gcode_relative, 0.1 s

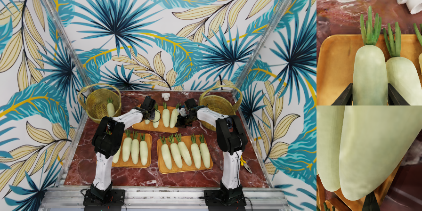R 409 -90 22, 10 53 -84, 15 -85 -51, 0. L 487 100 48, 59 -7 -81, -10 -99 1, 49. Camera -100 37 889, 62 0 -79, 0 -100 1

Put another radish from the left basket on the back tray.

T2 G91 G1 X-1.3 Y0.5 Z-1.6 A0.3 B0.2 C0.1 S63.7
